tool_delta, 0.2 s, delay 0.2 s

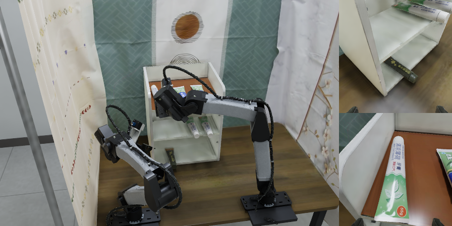R -26 702 1132, -28 35 89, 95 -1 31, 65. L -116 844 1044, 55 41 73, 80 0 -60, 70. Camera 1061, -1 55 83, 100 1 0

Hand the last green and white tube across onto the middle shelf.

R494493539494500503495 L500500500500500500499
